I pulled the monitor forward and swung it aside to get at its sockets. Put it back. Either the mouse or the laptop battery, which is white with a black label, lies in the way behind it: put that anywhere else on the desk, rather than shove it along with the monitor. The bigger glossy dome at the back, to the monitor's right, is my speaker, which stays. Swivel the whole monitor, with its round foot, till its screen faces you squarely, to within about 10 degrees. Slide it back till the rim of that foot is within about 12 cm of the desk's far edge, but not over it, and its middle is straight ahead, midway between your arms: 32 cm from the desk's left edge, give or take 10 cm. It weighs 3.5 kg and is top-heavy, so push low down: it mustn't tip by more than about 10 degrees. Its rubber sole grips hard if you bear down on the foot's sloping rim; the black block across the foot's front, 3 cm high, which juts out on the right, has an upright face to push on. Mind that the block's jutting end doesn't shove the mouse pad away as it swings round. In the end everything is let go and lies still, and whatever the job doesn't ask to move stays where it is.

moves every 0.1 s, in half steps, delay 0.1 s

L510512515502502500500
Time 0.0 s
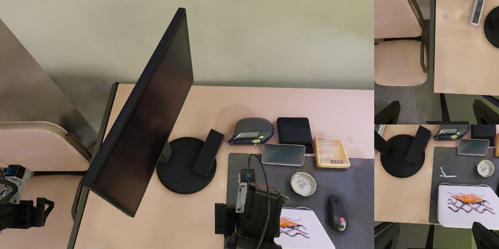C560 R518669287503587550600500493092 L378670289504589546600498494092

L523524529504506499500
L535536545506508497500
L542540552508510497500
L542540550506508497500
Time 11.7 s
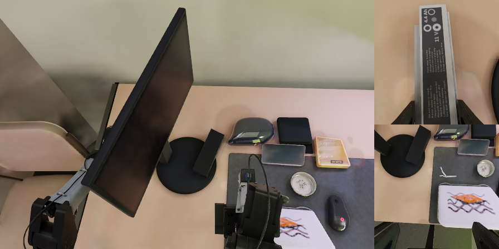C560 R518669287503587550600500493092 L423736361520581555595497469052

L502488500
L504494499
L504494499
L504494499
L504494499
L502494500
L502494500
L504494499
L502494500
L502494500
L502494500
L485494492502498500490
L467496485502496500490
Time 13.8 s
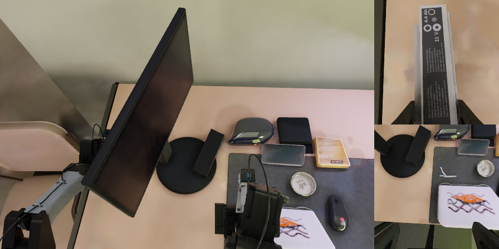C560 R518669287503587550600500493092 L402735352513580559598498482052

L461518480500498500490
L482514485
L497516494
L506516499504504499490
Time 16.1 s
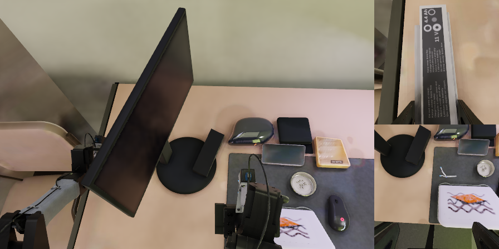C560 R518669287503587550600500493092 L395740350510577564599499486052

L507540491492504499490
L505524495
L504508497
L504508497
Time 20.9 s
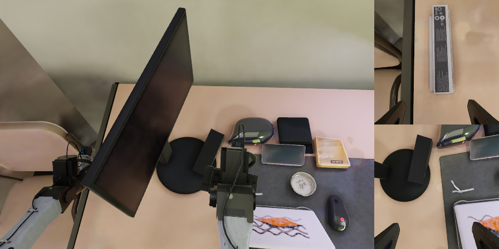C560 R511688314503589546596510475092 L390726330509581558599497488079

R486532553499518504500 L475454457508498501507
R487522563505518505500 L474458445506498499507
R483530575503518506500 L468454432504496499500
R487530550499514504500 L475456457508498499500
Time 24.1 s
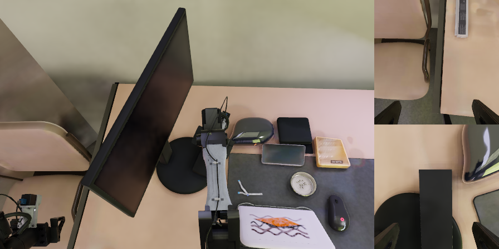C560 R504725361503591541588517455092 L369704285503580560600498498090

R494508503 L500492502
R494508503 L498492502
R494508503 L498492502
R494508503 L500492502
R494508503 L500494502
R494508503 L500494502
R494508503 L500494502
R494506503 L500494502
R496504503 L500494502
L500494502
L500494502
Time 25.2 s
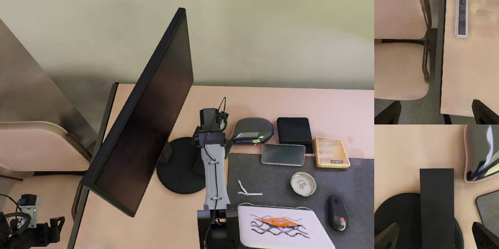C560 R503726361504591541588516455092 L370703285503579561600498498090

L498496502
L498496502
L498496502
L498496502
L498496502
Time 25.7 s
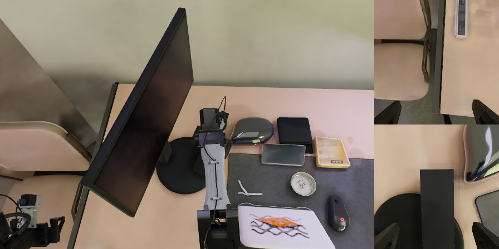C560 R503725361504591541588516455092 L370703285503579561600497498090

L498496502
L498496502
L498496502
L498496502
R501514506 L500496502
R502530512 L500496502
R503544520500502502500
R503548522 L500496502
R503536518 L500496502
R502526516 L500496502
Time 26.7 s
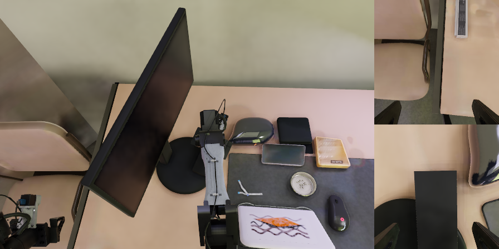C560 R503733363504592539588515454092 L369703285503579561600497498090

R503516518 L500496502
R503512518504502501500
R504512514 L500496502
R504514512
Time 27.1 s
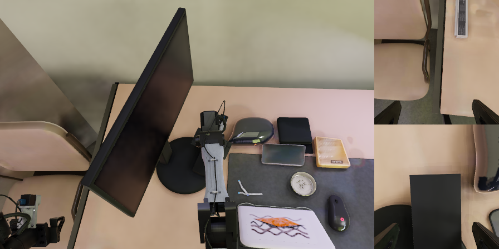C560 R503737365504592539587516454092 L369703285503579561600497498090

R504512512
R504512512
R504512512
R503506510
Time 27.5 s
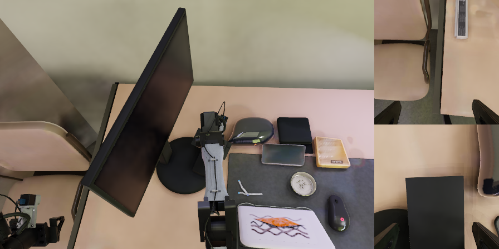C560 R503739366504592539587516454092 L369703285503579561600498498090

R503502508
R503496508
R505496507
R505496507
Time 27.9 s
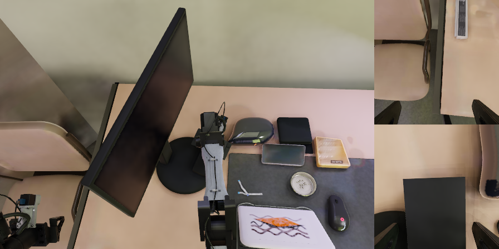C560 R503740366504592539587516454092 L369703285503579561600498498090

R505498505
R505498505
R505498505
R505498505
R505498505
R505498503
R504500501
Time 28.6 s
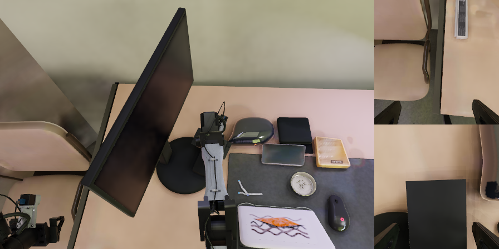C560 R503740367504591540587516454092 L369703285503579561600498498090

R504500501
R504500501
R504500501
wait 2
R500500502500500500460
R500498502500500500460
R500498500500500500460
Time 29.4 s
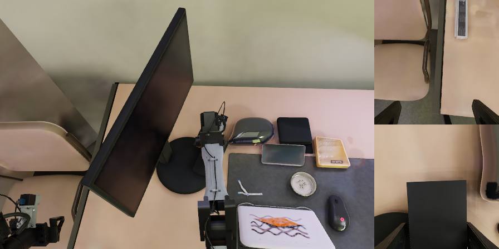C560 R503740367505591540587516453067 L369703285503579561600498498090

R496496503500500502460
R496496503500500502460
R496494503501500504460
R467486497499494510490
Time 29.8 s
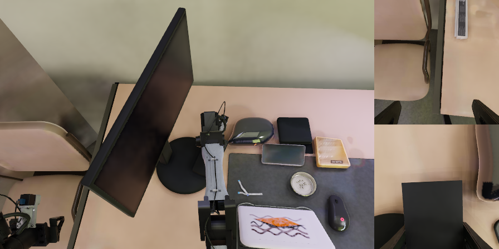C560 R504740367506592540587515453062 L369703285503579561600498498090

R436484493499488518490
R422484489497484521490
R393486486496478527490
R364486482495472535490
R347488480496470539490
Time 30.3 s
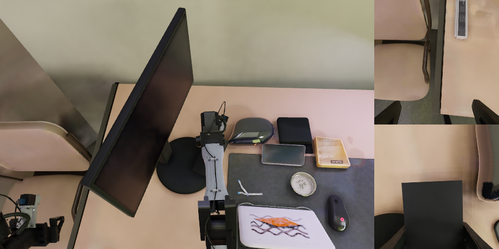C560 R504740367506592539587515453062 L369703285503579561600498498090

R349488480496470539490
R351488478493470537490
R351486478493470537490
R351484480496470539490
R351484480496470539490
R351484480495470537490
R351482478493470537490
R351478480496470539490
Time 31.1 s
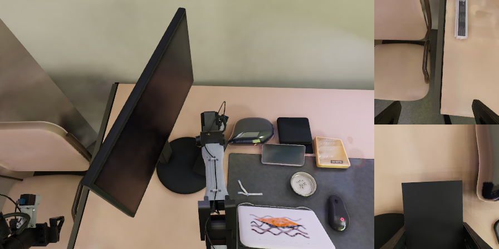C560 R504740367506592539587515453062 L369703285503579561600498498090

R351478480496470539490
R351480480495470537490
R349478480496470539490
R351480480496470539490
R351480480495470537490
R500500500500500500490
hold
R491500495
R489502496
R465512481491492507490
R442518466484488513490
R430520452480488515490
R418522439477488520490
R408520427477492522490
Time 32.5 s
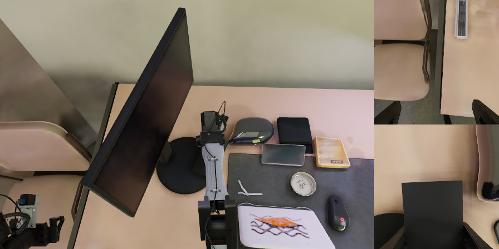C560 R504740367506592539587515453062 L369703285503579561600498498090

R399518416475494524490
R393514405474498526490
R387510395470500531490
R387512404470496531490
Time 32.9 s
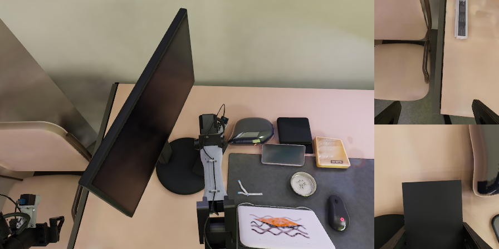C560 R504740365509591541585514449062 L369703285503579561600498498090

R385510408472496530490
R386510410476496530490
R384512414476494530490
R384512416476492530490
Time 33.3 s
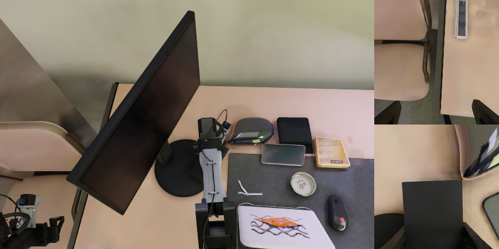C560 R505740360512592538581513443062 L369703285503579561600498498090

R373510418474486532490
R383506418476492532490
R383508422477490534490
R384508428476488532490
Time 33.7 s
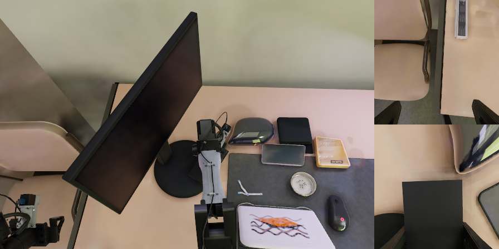C560 R505740358514592538579513440061 L369703285503579561600498498090

R405504443482490527490
R423494455487494522490
R435486459491496520490
R436484461491496520490
R446480466492498517490
R455478468494500515490
R460476474496502513490
R466474475496502511490
R470474478498504510490
R475472479499506508490
R481472483499506508490
R485472484501508506490
R486472486501508506490
R485472484501508506490
R484472484501506508490
R484474484501506508490
R484476484501506508490
R500500500500500500490
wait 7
R472508486495494507490
R446514474488488514490
R437514471486486516490
R421516455483488519490
R400522436479488523490
R389520419478494526490
R378518403478500530490
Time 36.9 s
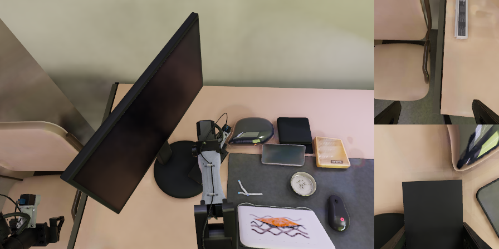C560 R505740358515591538578512439061 L369703285503579561600498498090

R381514404474500532490
R380512415475494534490
R378506417477494534490
R374506414480498531490
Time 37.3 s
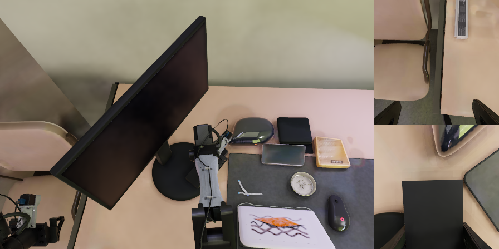C560 R505740352518592534572511432061 L369703285503579561600498498090

R376502415480496531490
R377500423481494533490
R374498426483494533490
R371494422485496533490
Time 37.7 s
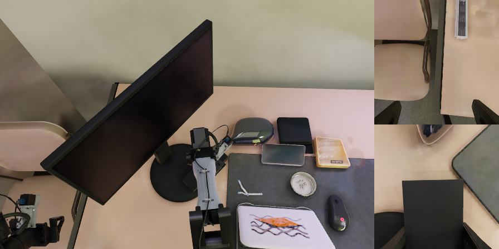C560 R504740347521593531566510425060 L369703285503579561600498498090

R374494426485494533490
R369496420485498535490
R364492429485490537490
R373488434487490534490
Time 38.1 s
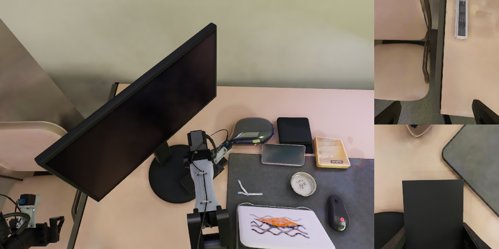C560 R503740343524593529560509421060 L369703285503579561600498498090

R368490427486494539490
R371486436487490536490
R368484429487496536490
R369486437489492538490
